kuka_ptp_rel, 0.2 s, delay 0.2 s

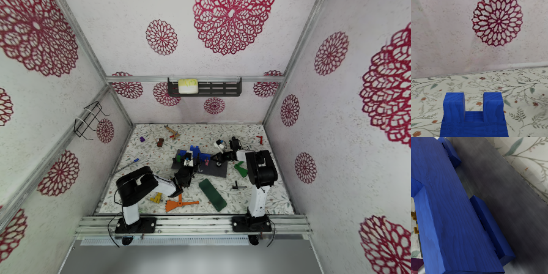R joints 8 113 60 -8 -56 -10, 376 -111 62, 16 85 -50, 62 -48 -62, 0. L joints -55 109 40 71 -46 0, 348 11 159, 98 -19 -1, -19 -98 -1, 61. Camera -118 -61 887, 64 -1 -77, -1 -100 0

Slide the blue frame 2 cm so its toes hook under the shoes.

R: PTP_REL {A1 0.67, A2 0.29, A3 0.61, A4 0.16, A5 0.00, A6 0.54}
L: GRIP(59.8)
